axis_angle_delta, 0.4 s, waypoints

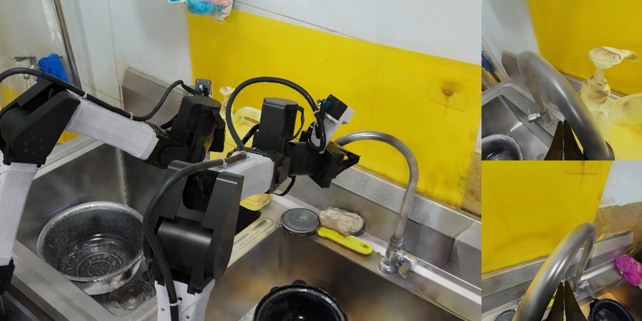R 549 -154 253, 88 -40 -27, -39 -92 6, 0. L 548 208 187, 80 56 -24, 56 -82 -4, 0. Camera -285 -614 874, 63 54 -56, 66 -76 0

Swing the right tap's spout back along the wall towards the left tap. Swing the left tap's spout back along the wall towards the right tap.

right position: 5.5 2.7 0.9; rotation: 0.07 -0.23 -0.97 12.1
left position: 1.6 -1.1 1.2; rotation: -0.44 -0.90 0.01 2.3
